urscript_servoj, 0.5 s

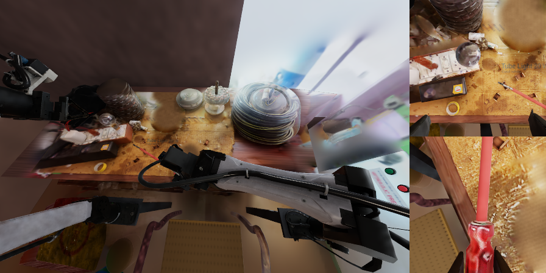R joints 73 127 107 -43 -3 9, 149 118 72, 7 44 -89, 91 -40 -12, 27. L joints 13 77 99 -85 6 11, 271 447 298, 46 1 -89, 2 -100 0, 92. Camera 62 6 559, 49 5 -87, 6 -100 -3
servoj([1.2672, 2.2233, 1.8597, -0.7504, -0.0539, 0.1527]) # right
rq_move(181) # right
servoj([0.2225, 1.3517, 1.7316, -1.4920, 0.1003, 0.1923]) # left
rq_move(0) # left

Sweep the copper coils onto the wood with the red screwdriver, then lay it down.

servoj([1.2998, 2.4107, 2.1000, -0.8155, -0.1382, 0.0112]) # right
rq_move(255) # right
